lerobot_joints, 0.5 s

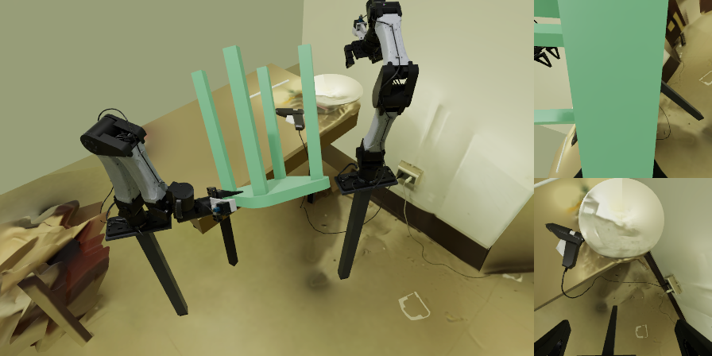R joints -13 76 98 -83 -5 -12, 278 -448 1004, 49 -1 -87, 1 -100 2, 95. L joints -122 92 13 69 -43 44, -77 61 815, 19 -97 -13, -64 -2 -77, 30. Camera -777 97 1610, 69 -12 -72, -21 -98 -4
{"right_j1.pos": -12.8, "right_j2.pos": 76.5, "right_j3.pos": 98.0, "right_j4.pos": -82.9, "right_j5.pos": -5.1, "right_j6.pos": -12.3, "right_grip.pos": 100, "left_j1.pos": -122.1, "left_j2.pos": 91.9, "left_j3.pos": 12.5, "left_j4.pos": 69.3, "left_j5.pos": -42.6, "left_j6.pos": 44.0, "left_grip.pos": 32}

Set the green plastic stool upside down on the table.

{"right_j1.pos": -12.8, "right_j2.pos": 76.5, "right_j3.pos": 98.0, "right_j4.pos": -82.9, "right_j5.pos": -5.1, "right_j6.pos": -12.3, "right_grip.pos": 100, "left_j1.pos": -108.3, "left_j2.pos": 77.3, "left_j3.pos": 12.8, "left_j4.pos": 61.9, "left_j5.pos": -41.1, "left_j6.pos": 56.6, "left_grip.pos": 0}
